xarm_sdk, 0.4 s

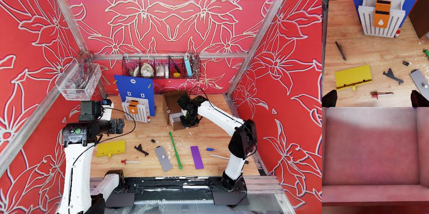R 301 -100 161, 13 2 -99, 18 -98 1, 12. L 207 300 330, 63 -5 -78, -8 -100 0, 93. Camera -153 63 862, 66 0 -75, -1 -100 -1
right.set_servo_cartesian([301.0, -99.8, 160.8, 179.6, -7.5, 10.4])
right.set_gripper_position(109)
left.set_servo_cartesian([207.0, 300.1, 329.9, 179.8, -39.0, -4.5])
left.set_gripper_position(850)

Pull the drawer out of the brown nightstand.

right.set_servo_cartesian([252.9, -107.3, 166.5, 180.4, -6.5, 12.0])
right.set_gripper_position(0)
left.set_servo_cartesian([207.0, 300.1, 329.8, 179.9, -39.0, -4.5])
